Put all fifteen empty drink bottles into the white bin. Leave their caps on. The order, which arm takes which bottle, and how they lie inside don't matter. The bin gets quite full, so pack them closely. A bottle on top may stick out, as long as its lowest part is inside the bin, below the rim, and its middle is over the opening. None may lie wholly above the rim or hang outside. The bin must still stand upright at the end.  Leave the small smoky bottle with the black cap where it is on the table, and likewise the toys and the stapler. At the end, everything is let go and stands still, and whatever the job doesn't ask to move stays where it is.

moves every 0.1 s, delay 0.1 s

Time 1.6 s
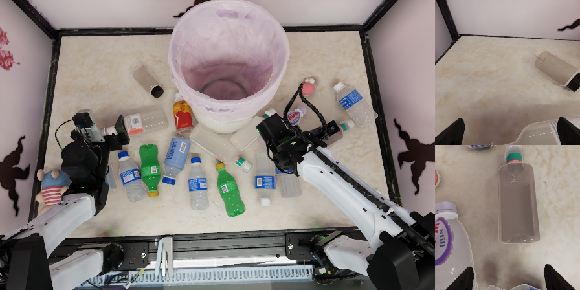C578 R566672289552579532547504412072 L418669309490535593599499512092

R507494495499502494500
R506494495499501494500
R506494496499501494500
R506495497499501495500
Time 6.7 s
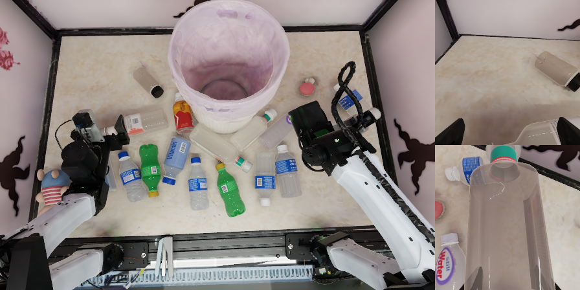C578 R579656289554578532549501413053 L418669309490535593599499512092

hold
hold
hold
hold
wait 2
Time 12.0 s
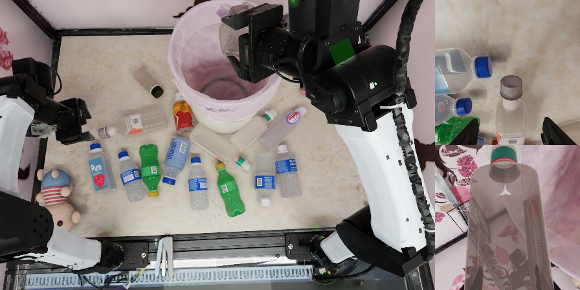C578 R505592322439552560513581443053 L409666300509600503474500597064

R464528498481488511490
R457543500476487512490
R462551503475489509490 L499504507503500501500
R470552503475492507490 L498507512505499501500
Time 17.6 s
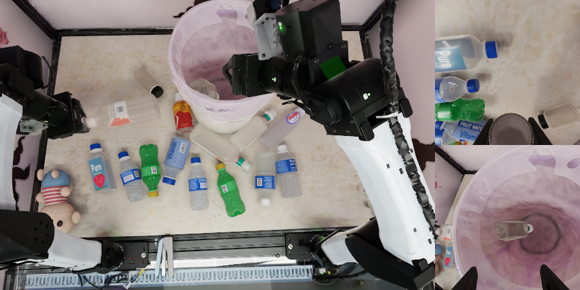C578 R514607312455571554588526540064 L412654298508600504474498596034

R526495486516487473500 L500503500
R516493489511491484500 L499502501
R508490493508495492500 L500502501
R505488496507497496500 L500502501
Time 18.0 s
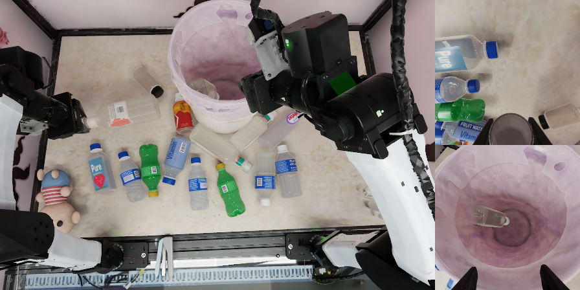C578 R520609309463575555586505550064 L412654298508600504474498596034

R504486497507499498500 L500502500
R503485497507499499500 L500502500
R503485497507500499500
R503484498507500499500
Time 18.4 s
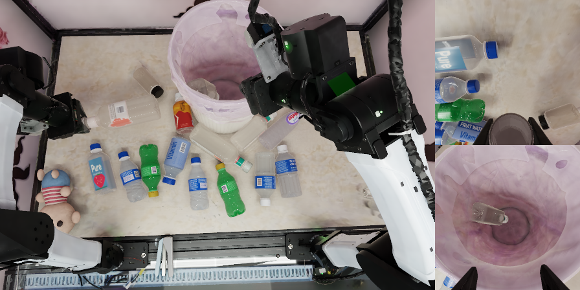C578 R520610309464575555586503552064 L412654298508600504474498596034

R502485499507500500500
R502489501505500500500
R500495503503500500500
R499499503
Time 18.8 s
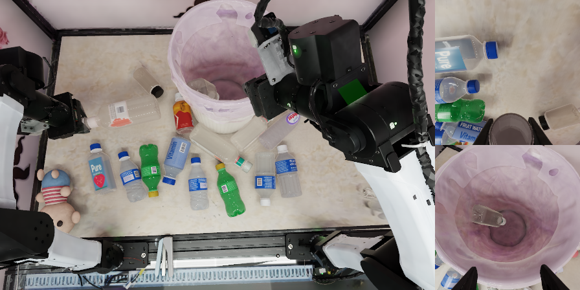C578 R521606308464572559586500552064 L412655298508600504474499596034

R498501503
R498501502
R498502501
R498502501
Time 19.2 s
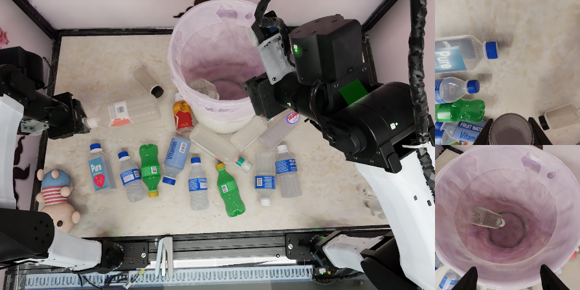C578 R521605308464572560586499552064 L412655298508600504474499596034

R499502501
R499502501
R499502501
R499502501
R499502501
R499502501
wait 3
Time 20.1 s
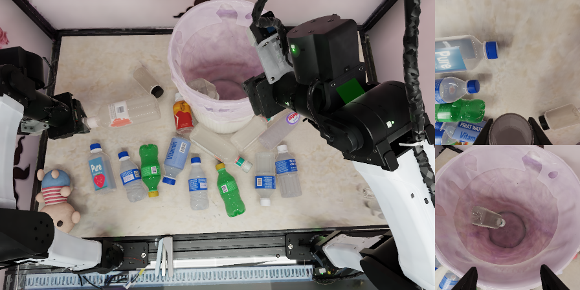C578 R521606308464572559585499552064 L412655298508600504474499596034

hold
hold
hold
hold
hold
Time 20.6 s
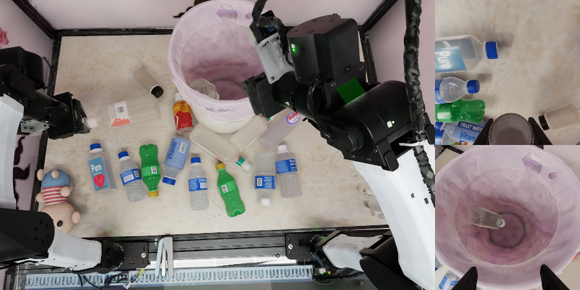C578 R521606309464572560585499552064 L412655298508600504474499596034

hold
R512497506499508503500 L495491517508505504490
R523494513499517506500 L491482533517510508490
R545490523498529509500 L489458553529514513490
R565489532498538511500 L489436567538517517490
R577496534495543511500 L492417568542516519490
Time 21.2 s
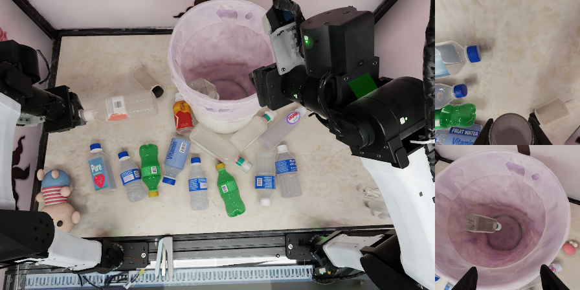C578 R530602314472569566594506534064 L409649308501598520483480596034

R580506530492544511500 L497406563543516519490
R574525523487541511500 L502397552543515519490
R568540517482539512500 L504389544544514519490
R555558510476534512500 L511382536544514519490
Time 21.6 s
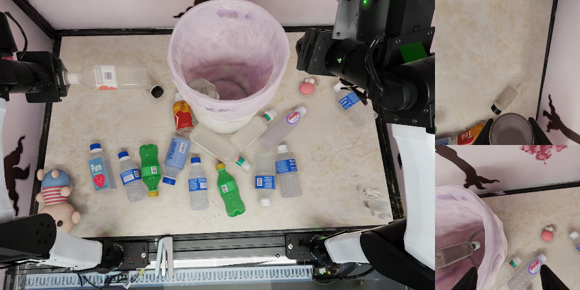C578 R551603324490572569598517496064 L408630324492586550499450587034

R544569506472530512500 L517377531544515518490
R530579498469526513500 L528377525543517518490
R521582492467524514500 L536380519542519517490
R512583484466523514495 L552390513539523518490
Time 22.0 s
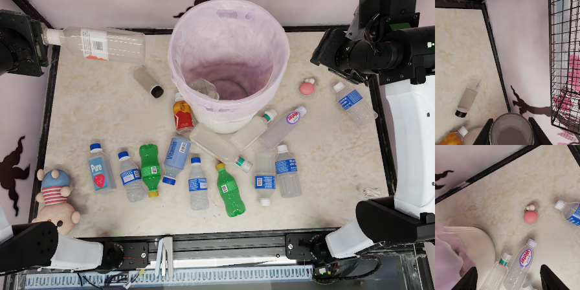C578 R565624329501587549590521462064 L413603334490563577520426564034

R508586478463523514495 L564397510537526518490
R505586472462522513500 L577415508533530519490
R505584468462522512500 L583431508529532521490
R506567472469517508500 L585460512522531521490
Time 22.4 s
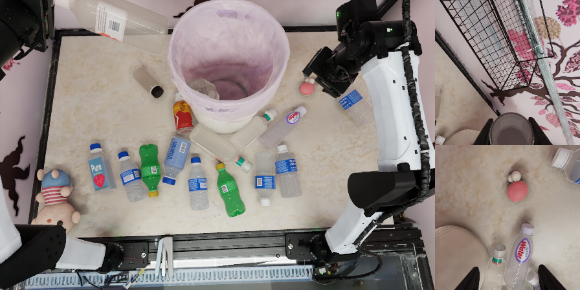C578 R568653326496599514576512436060 L436581338507539592550419530034

R508551478477511504500 L585481516517529522490
R505528483486506501500 L568495514511521515490
R504513484491503501500 L551498510508515509490
R503506486493502501500 L527486504509508503490
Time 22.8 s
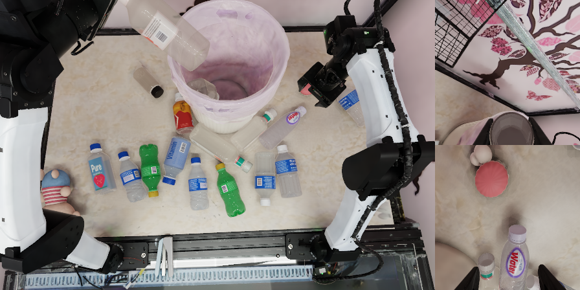C578 R570664324495600501570504429060 L459585342523539589567427514034

R503505487494502501500 L511474501511505501490
R503505487494502500500 L504468499512503499490
R503505487494502500500 L504468499512503499490
R503503489495502500500 L504468499512502498490
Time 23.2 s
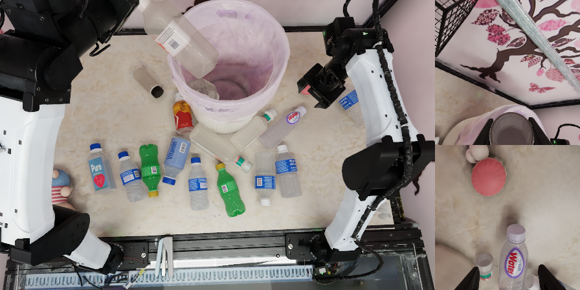C578 R570666323494600498570503429060 L463588343526541588569429512034

R502500492496501500500 L503468499512502498490
R501499494 L503470499510502498490
R500499496 L502475498508501499490
L502480497506501499490
